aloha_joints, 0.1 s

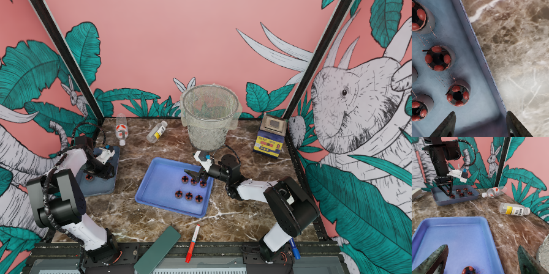R joints 34 93 36 48 -31 -10, 317 7 178, 42 90 -14, 91 -42 9, 80. L joints 17 97 66 -49 7 35, 321 405 69, 20 -6 -98, -25 -97 1, 54. Camera -125 -23 900, 63 -4 -77, -1 -100 4
[0.297, 1.695, 1.155, -0.860, 0.126, 0.607, 0.60, 0.600, 1.628, 0.637, 0.835, -0.544, -0.177, 0.88]

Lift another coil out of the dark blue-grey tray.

[0.343, 1.738, 1.195, -0.840, 0.150, 0.638, 0.60, 0.608, 1.654, 0.658, 0.809, -0.529, -0.165, 0.89]
